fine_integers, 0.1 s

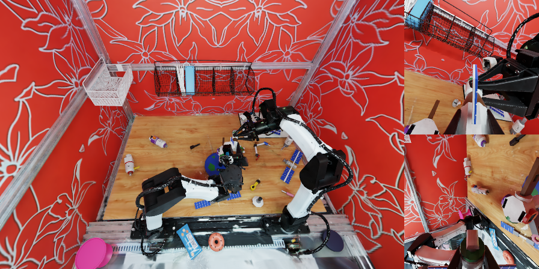R 323 -81 280, -5 89 -45, 1 -45 -90, 23. L 275 -67 271, 98 -16 9, -18 -89 42, 28. Camera -148 96 863, 64 -2 -77, -3 -100 1
32340,-8113,28017,-20319,-443,419,2341,27507,-6735,27058,18508,2625,19561,2770

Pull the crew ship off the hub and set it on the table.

32290,-8210,27882,-20404,-377,509,0,27536,-6714,27077,18492,2631,19543,0
